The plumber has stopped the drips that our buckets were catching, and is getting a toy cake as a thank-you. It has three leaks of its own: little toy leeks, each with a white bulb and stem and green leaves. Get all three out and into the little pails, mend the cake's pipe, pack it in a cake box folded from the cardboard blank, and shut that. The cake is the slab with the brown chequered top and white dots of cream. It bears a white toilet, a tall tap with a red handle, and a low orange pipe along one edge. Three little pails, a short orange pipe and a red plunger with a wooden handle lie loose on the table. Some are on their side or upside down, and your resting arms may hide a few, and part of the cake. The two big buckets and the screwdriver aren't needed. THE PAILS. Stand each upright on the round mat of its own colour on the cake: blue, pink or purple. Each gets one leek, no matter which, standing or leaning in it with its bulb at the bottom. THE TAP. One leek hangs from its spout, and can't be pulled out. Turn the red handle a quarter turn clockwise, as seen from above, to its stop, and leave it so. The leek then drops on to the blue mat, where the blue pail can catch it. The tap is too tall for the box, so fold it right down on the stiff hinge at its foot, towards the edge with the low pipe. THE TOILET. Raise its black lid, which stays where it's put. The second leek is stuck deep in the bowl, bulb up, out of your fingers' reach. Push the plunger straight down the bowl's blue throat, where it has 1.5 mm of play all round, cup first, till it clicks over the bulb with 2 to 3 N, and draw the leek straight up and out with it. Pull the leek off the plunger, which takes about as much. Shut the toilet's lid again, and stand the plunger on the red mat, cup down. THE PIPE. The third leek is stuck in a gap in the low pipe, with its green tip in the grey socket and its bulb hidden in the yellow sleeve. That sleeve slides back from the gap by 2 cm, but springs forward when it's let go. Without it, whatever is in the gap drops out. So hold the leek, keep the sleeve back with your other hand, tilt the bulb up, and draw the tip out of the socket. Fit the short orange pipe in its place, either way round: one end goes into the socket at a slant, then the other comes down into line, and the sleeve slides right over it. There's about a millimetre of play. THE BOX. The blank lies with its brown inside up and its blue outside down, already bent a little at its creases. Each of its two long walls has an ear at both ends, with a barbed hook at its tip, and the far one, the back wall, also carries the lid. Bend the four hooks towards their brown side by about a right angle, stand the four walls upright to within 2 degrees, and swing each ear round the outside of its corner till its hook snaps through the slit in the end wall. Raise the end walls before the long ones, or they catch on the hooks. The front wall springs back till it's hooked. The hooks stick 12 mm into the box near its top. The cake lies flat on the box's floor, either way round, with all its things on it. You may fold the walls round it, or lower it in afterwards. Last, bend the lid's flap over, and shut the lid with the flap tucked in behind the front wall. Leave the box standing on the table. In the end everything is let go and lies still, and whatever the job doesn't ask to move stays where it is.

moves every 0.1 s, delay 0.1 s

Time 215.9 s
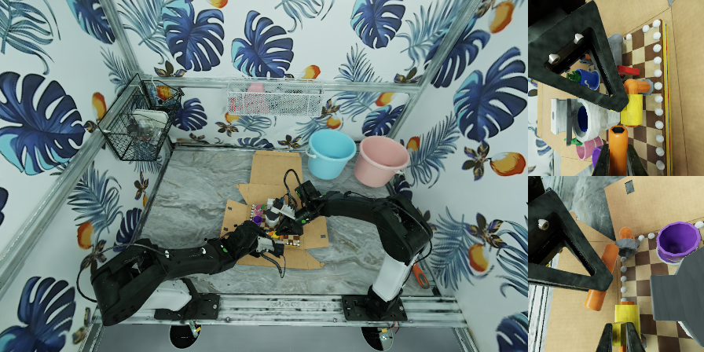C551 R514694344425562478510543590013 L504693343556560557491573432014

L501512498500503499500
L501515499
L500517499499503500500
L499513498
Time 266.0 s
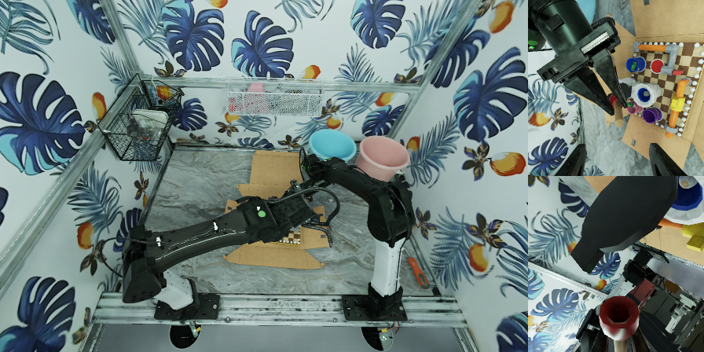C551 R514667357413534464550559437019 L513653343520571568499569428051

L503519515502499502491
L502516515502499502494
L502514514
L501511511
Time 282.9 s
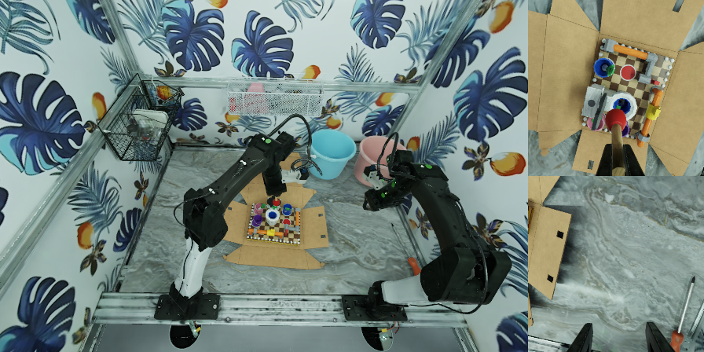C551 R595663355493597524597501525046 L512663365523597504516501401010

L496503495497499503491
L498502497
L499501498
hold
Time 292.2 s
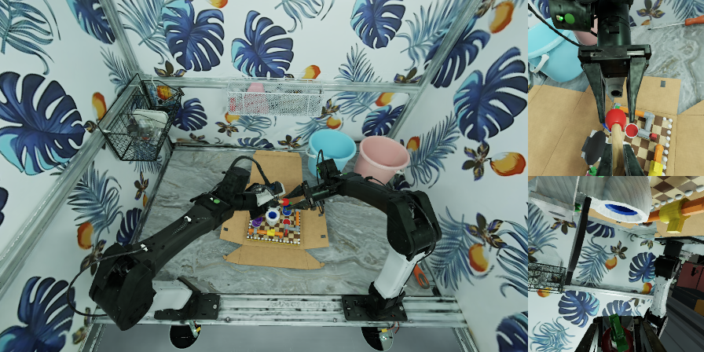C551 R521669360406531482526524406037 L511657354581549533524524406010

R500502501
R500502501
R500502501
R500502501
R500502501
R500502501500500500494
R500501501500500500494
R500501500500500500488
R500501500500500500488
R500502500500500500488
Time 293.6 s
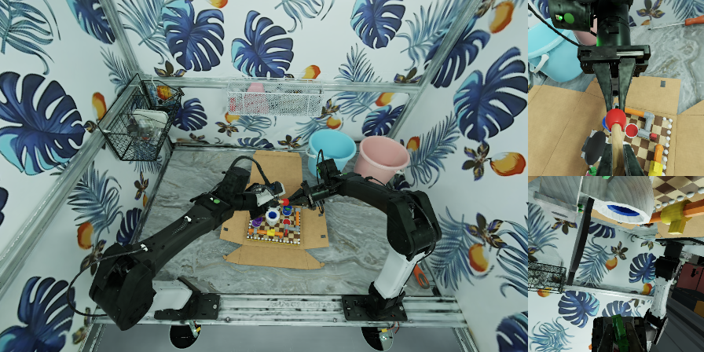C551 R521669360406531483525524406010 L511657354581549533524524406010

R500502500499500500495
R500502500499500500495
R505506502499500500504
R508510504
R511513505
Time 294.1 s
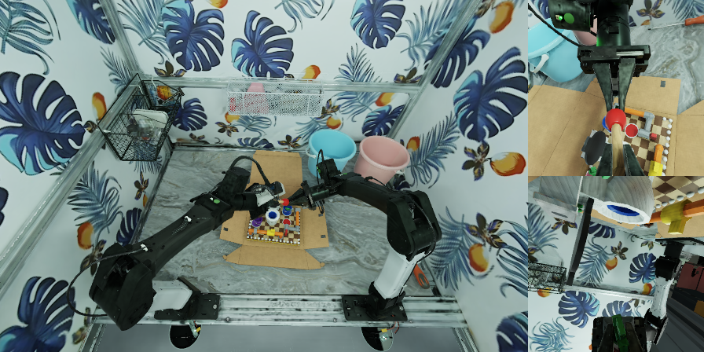C551 R521669360406531482526525407010 L511657354581549532523524406010

R509512504
R511511506 L499497501
R510508506 L499496501
R509507506 L499496501
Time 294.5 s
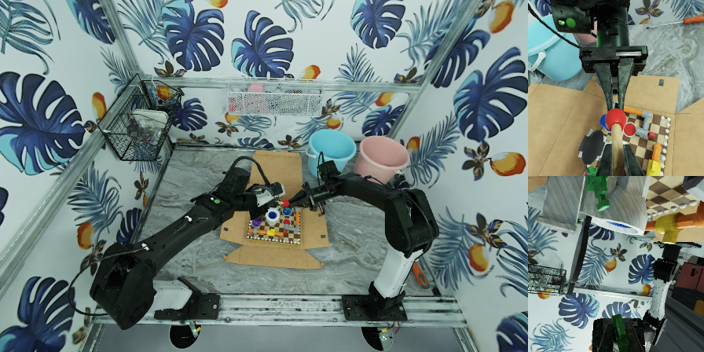C551 R523673360407531482526523406010 L511658354581550532523523405010

R509506507 L500496501
R509505507 L500496501
R508504506 L500496501
R506501505 L500496501
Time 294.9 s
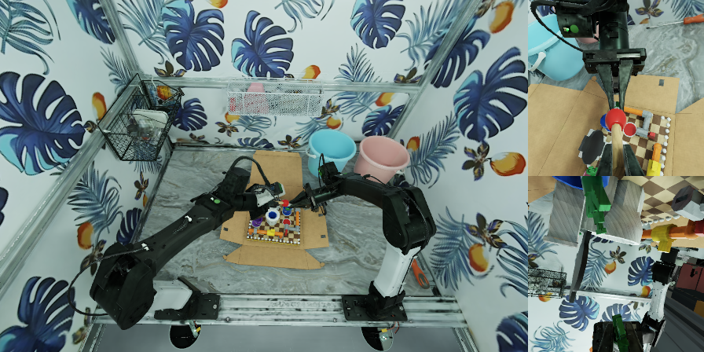C551 R525675361407532482526523406010 L511658354581550532523523405010

R504499504 L500496501
R503498504 L500496501
R503498505 L500497501
R503498505 L499497501
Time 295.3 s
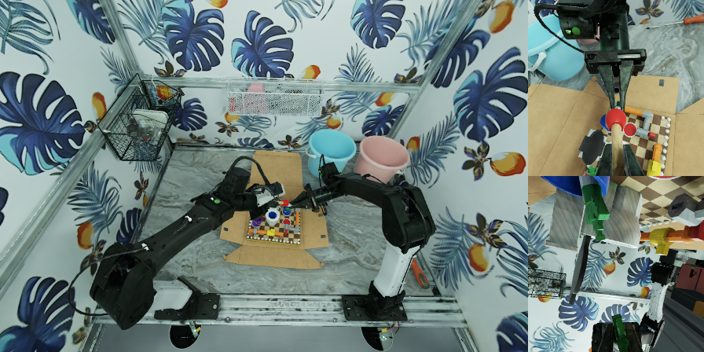C551 R526676361407532482526523406010 L511658354581550532523523405010

R503497505 L499497501
R503498505 L499497500
R503498505 L499497500
R503498505 L499497500
R503498505 L499497501
R503498505 L499497500
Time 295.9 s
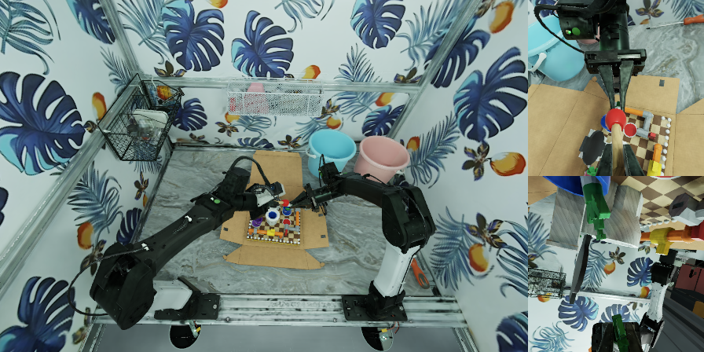C551 R526676362407532482526523406010 L511657354581550532523523406010

R502498503 L499497500
L499497500
L499497500
L499497501
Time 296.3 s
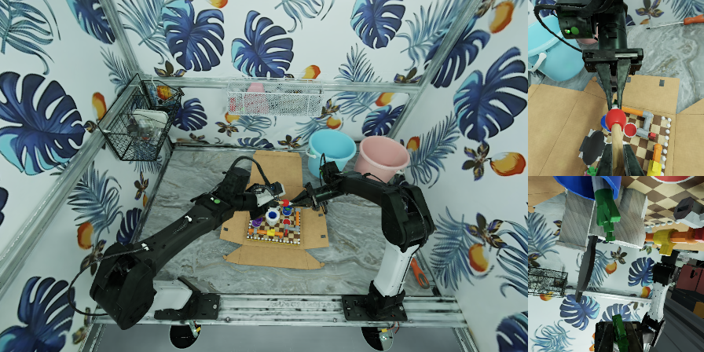C551 R526675363407531482526524406010 L511657354581550532523523406010

L500498500
L500499501
hold
hold
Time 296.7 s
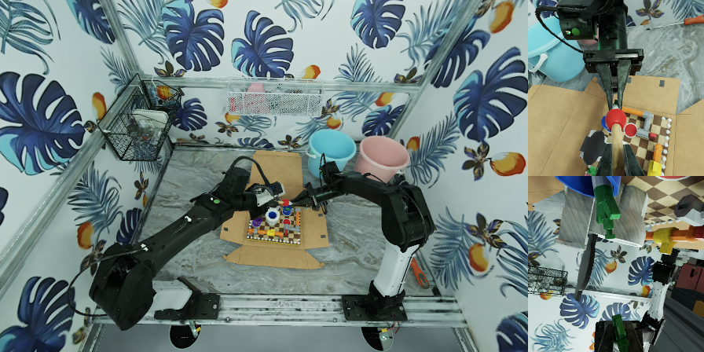C551 R526675363406531482526524406010 L511657354581549532523524406010

hold
R509499503505504494500 L503494502496494503491
R519498505510507489500 L506488504491488506491
R528496507514510483500 L509484506487484509491
R533494506517512480500 L510491505483481511491
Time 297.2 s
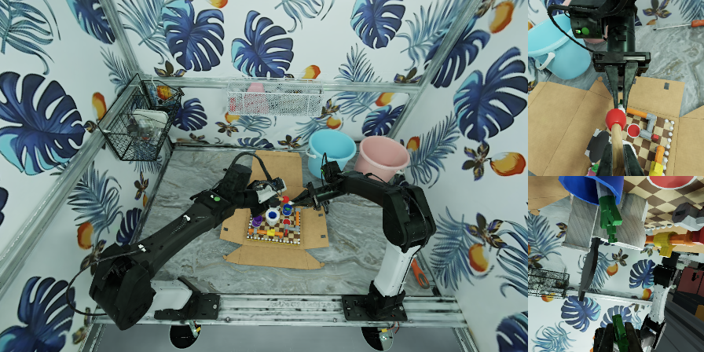C551 R530675364408536488523527407010 L513649356578551538530522407010

R533494506518512478500 L505509505480479514491
R533499506518512476500 L502520503478478515491
R534502507517513476500 L500527503477478516491
R536503508517513475500 L500528503478478515491
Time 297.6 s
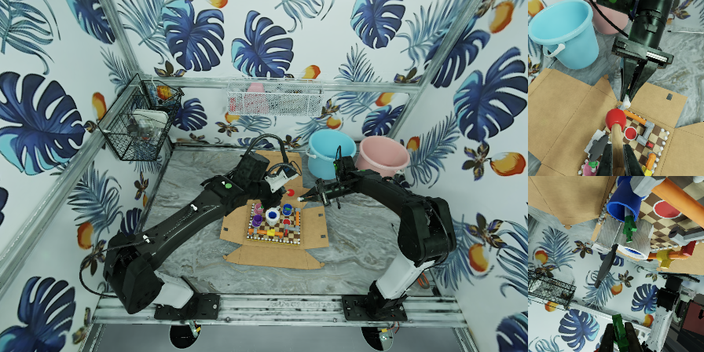C551 R537671366414551503520539410010 L517647358568561542543513411010

R537502509517514475500 L501529503479478515491
R538500511518514475500 L501531501480478515491
R538499511519514476500 L501530500480478515491
R539498512520514476500 L500530500480478515491
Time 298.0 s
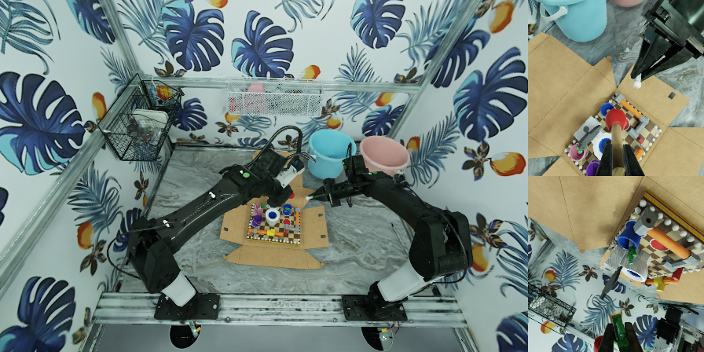C551 R547671368429567523519549415010 L520652360552575541561501421010

R530499511515511481500 L500530500481478515491
R521499510511508487500 L499532499481478515491
R513500508507505492500 L499537497480479515491
R510500506506504494500 L498541496480479516491
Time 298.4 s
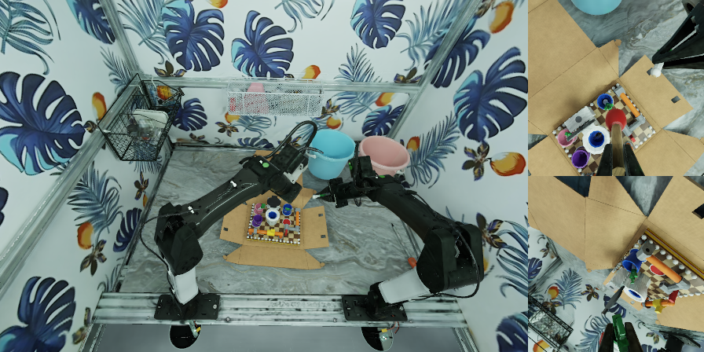C551 R553670370439572533520555419010 L524657363537585536576494435010

R508499505505503496500 L497546495481480516491
R507499504505503496500 L496546494483482515491
R507498504505503496500 L495542492485485514491
R507498504505503496500 L494535493487487512491
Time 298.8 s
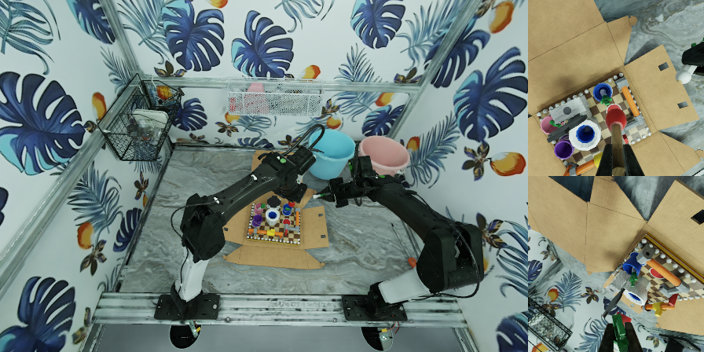C551 R553671370440572534520555419010 L526667364524593528586492450010

R506498504505503497500 L495529493490490511491
R506498503505503497500 L494526493491492510491
R506498503505502497500 L494524492492494510491
R506498503505502497500 L494523492493495509491
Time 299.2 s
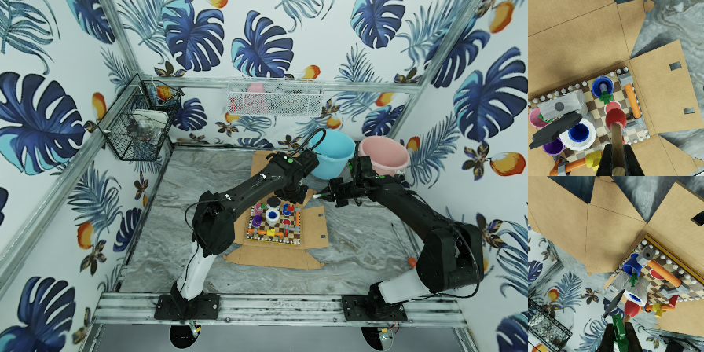C551 R553671370440572534520555419010 L526672364519595523591492459010

R506497503505502497500 L495523492493495509491
R506497503505503497500 L495523492493496509491
R506497503505503497500 L496523493493496509491
R506497503505503497500 L494521492493497509491
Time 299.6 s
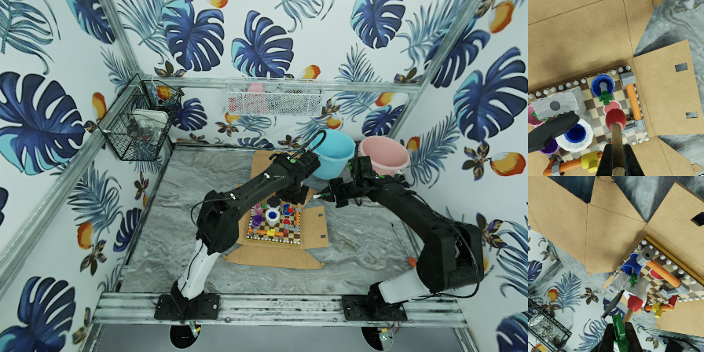C551 R553671370440572534521555419010 L527675365516596521593492463010

R506497503505503497500 L494518492494499508491
R506497503504503497500 L493515491495500508491
R506497503504503497500 L493514491496500507491
R505497503504502498500 L493513491496500507491
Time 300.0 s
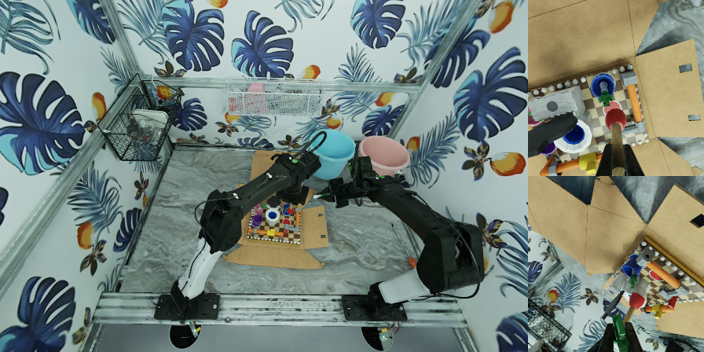C551 R553671370441573535521555419010 L527676365515597520593493465010

R504497503504502498500 L493514491496500507491
R504497503504502498500 L494514491496500507491
R504497502503502498500 L494514491496500507491
R504497502503502498500 L493514492496501507491
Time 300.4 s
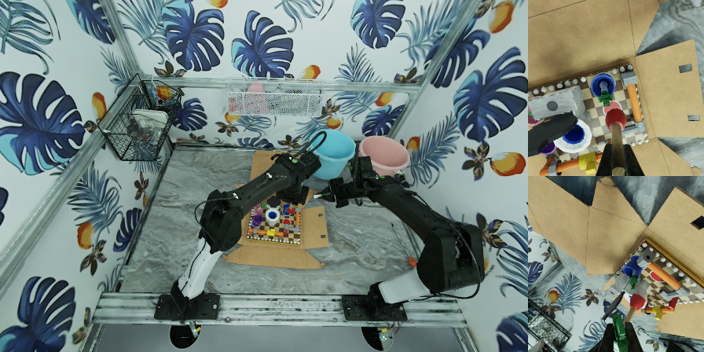C551 R554671370441573535520556420010 L527676365515597520593493465010

R504497502503502498500 L493514492496501507491
R504497502503502498500 L493514492496501507491
R504497502503502498500 L493514492496501507491
R504497502503502498500 L493514492496501507491
R503497501503501499500 L493514492496501507491
R502498501 L494513492496501507491
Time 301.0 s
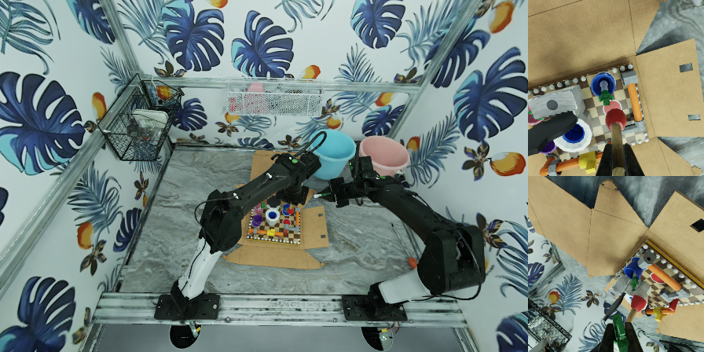C551 R554670371442573538520557421010 L526676364514597519593493465010

L495511494497501506491
L497506497498500503491
L498500499
L498499500
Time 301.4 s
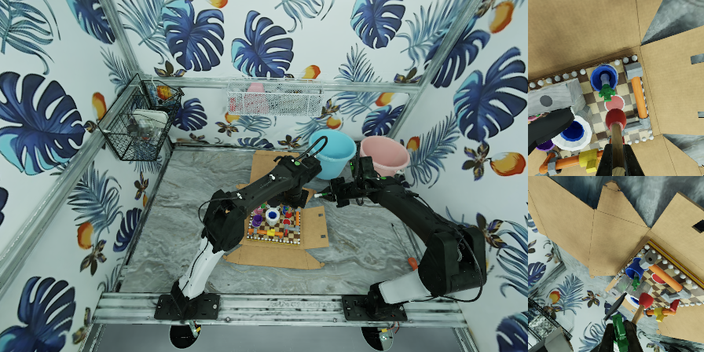C551 R554670371442572538520558421010 L526679363510598516593496465010

L498499500
L498499500
L498499500
L498499500
L498499500
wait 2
L499507500500500501491
L499516501500500502491
L500522501
L502522503500500501491
L504518505
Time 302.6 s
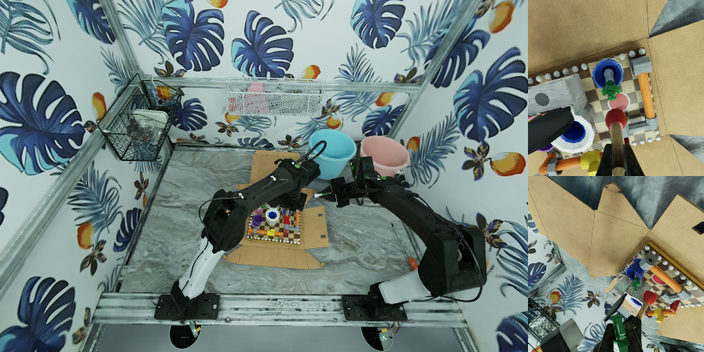C551 R555670371442572538520558421010 L524685361507599514594499465010

L505516505
L504517504
L504516503
L504512503
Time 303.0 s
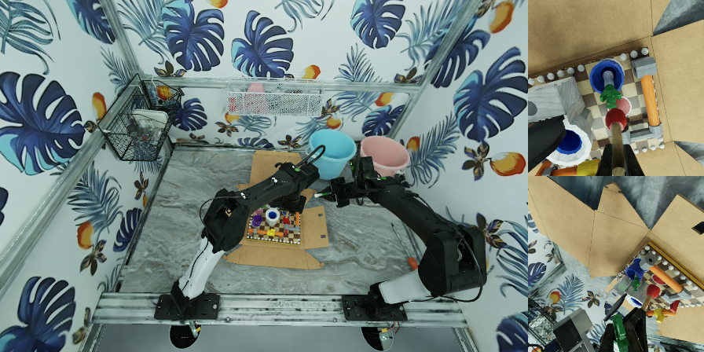C551 R555670371442572538520558421010 L524688362507599514594499465010

L504510503
L503511502
L503512501
L503509501
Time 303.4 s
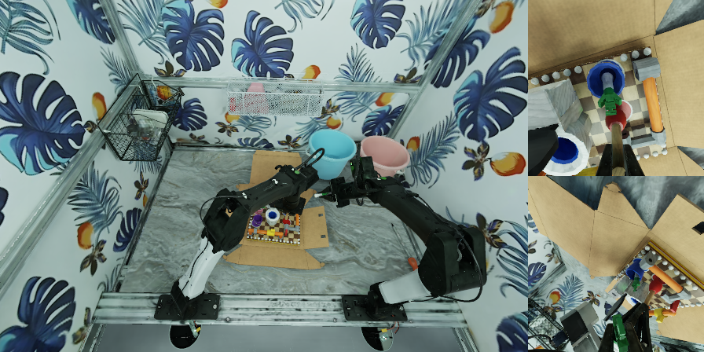C551 R555670371442572538520558421010 L524692361506599514594499465010

L504505502
L504502503
L504501502
L503501501
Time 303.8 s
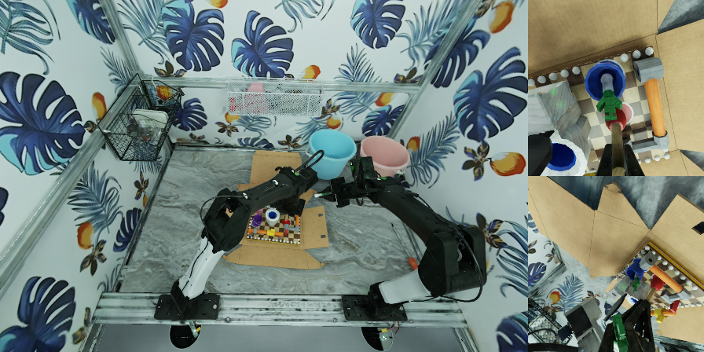C551 R555670371442572538520558421010 L524692362507599514594499465010

L502501501
L502502501
L502501501
L502501501
L503501501
L503501501
L503501501
L503501501
L503501501
L503501501
L503501501
L502501501
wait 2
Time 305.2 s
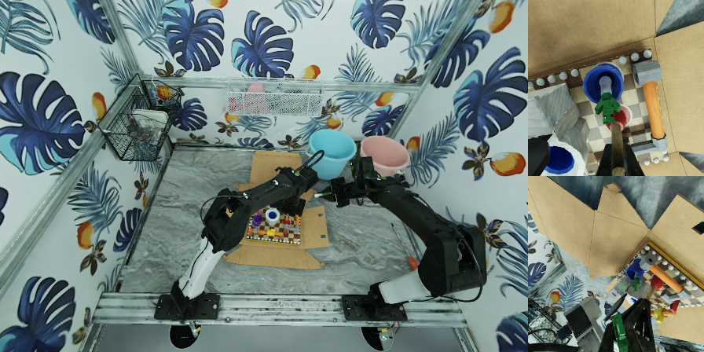C551 R555670371442572538520558421010 L525693362508599515594498465010

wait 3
L500502500
L500502500499500501523
L500501500499500500523
L500501500499500500518
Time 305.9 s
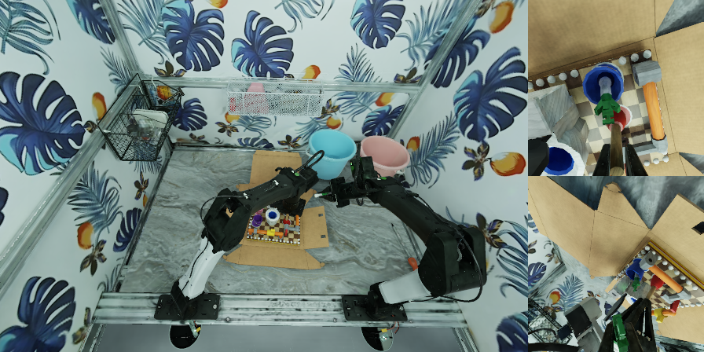C551 R555670371442572538520558421010 L525693362508599515594498465031

hold
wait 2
L500488500
L500475500
L498459502500499500500
